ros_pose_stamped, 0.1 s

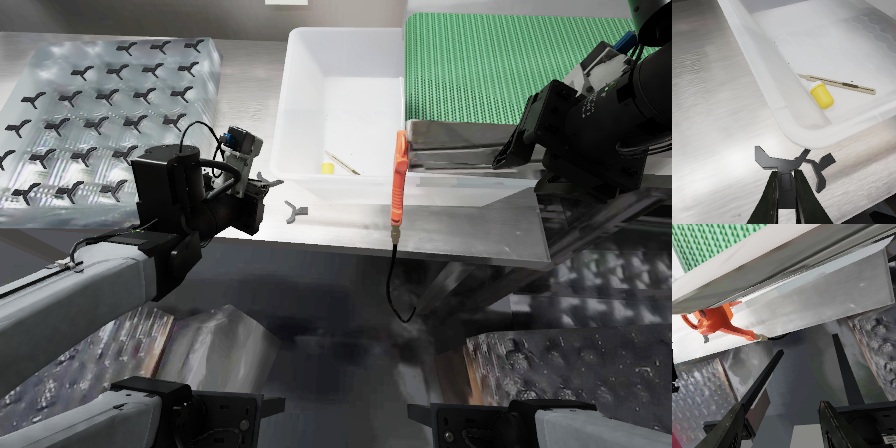R 274 -188 254, 22 19 -96, -36 -90 -26, 55. L 349 154 93, 74 -33 -58, -40 -91 1, 13. Camera 49 2 559, 45 4 -89, 5 -100 -2
right_pose: {position: {x: 0.2738, y: -0.1877, z: 0.2539}, orientation: {x: -0.969, y: 0.198, z: -0.089, w: 0.115}}
right_gripper: {position: 0.0547}
left_pose: {position: {x: 0.3492, y: 0.1541, z: 0.0927}, orientation: {x: 0.870, y: -0.182, z: 0.447, w: 0.097}}
left_gripper: {position: 0.0130}

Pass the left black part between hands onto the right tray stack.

right_pose: {position: {x: 0.2576, y: -0.1428, z: 0.2300}, orientation: {x: -0.924, y: 0.354, z: 0.026, w: 0.143}}
right_gripper: {position: 0.0418}
left_pose: {position: {x: 0.3131, y: 0.0979, z: 0.1211}, orientation: {x: 0.867, y: -0.167, z: 0.456, w: 0.114}}
left_gripper: {position: 0.0060}
